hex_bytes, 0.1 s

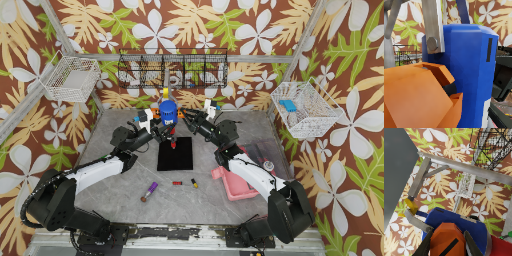R -33 481 477, -80 -27 54, -9 94 33, 36. L -86 518 476, 83 -30 47, 51 3 -86, 62. Camera 871, 0 77 64, 100 0 0

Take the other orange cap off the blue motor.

8277F67EC7CD814835BDB8197E27F882681B80C78C
